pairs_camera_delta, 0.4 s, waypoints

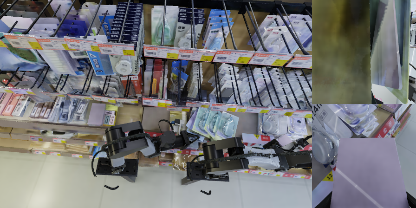R 579 221 798, 59 -2 81, 55 75 -38, 85. L 202 165 841, 96 -14 26, 14 -54 -83, 2. Camera 924, 1 -48 -88

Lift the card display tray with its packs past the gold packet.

R: position x=+0 y=+0 z=+0 grip=-6 | L: position x=-40 y=-27 z=-58 rotation rx=+5.7 ry=+12.1 rz=+4.4 grip=-2
